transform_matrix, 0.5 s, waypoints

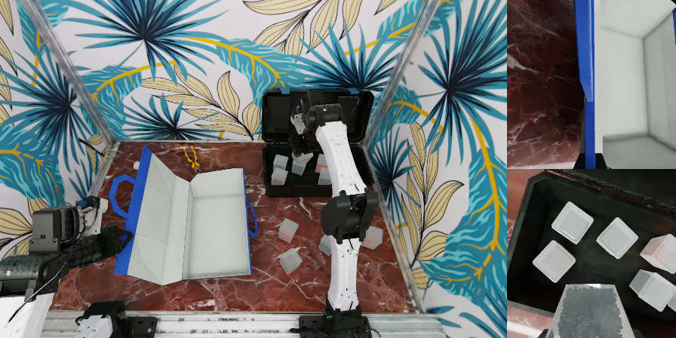R 491 -237 228, 39 5 -92, 30 -95 7, 50. L 177 248 245, 60 -34 -73, 7 -88 47, 5. Camera -111 -66 884, 62 -1 -78, 0 -100 1
right matrix: 0.872 0.300 0.387 0.491 0.304 -0.951 0.052 -0.237 0.384 0.072 -0.921 0.228; gripper: 0.050
left matrix: 0.801 0.067 0.595 0.177 0.327 -0.881 -0.341 0.248 0.502 0.468 -0.728 0.245; gripper: 0.005

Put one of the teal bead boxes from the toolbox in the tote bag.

right matrix: 0.469 0.780 0.415 0.452 0.781 -0.585 0.216 -0.100 0.411 0.223 -0.884 0.240; gripper: 0.039
left matrix: 0.800 0.069 0.595 0.177 0.329 -0.881 -0.340 0.248 0.501 0.468 -0.728 0.245; gripper: 0.000
